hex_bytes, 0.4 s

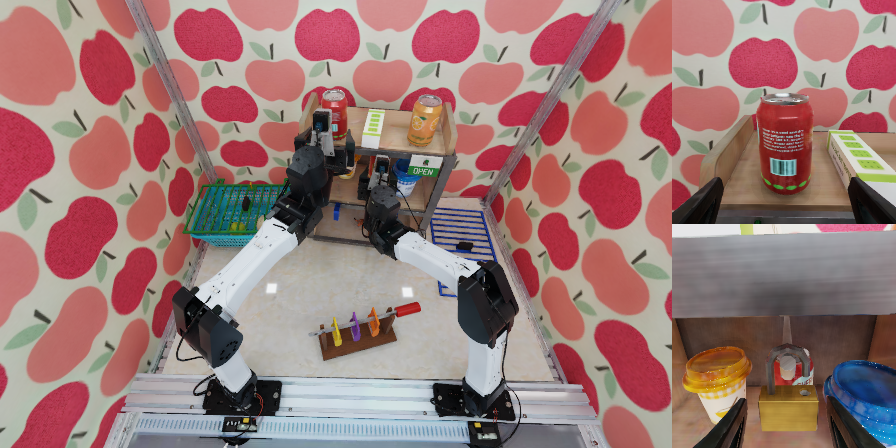R 122 530 617, 13 -9 99, 99 1 -13, 59. L -15 374 568, 14 -16 98, 99 0 -14, 88. Camera 867, 0 78 62, 100 0 0

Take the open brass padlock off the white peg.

8058098067FB803806D408008008008008008000F2
